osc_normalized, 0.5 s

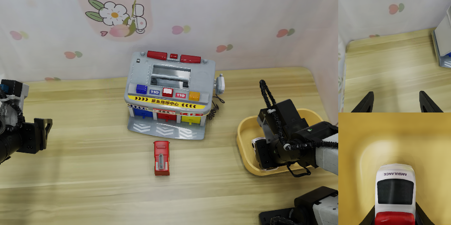R 176 -275 24, 24 0 -97, 4 -100 1, 41. L 284 288 180, 71 -19 -68, -26 -96 0, 62. Camera -47 25 752, 48 -7 -88, -14 -99 0

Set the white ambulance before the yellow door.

[0.070, 0.090, 0.477, -0.012, -0.008, -0.036, 1.00, 0.000, 0.000, 0.000, 0.000, 0.000, 0.000, -0.32]
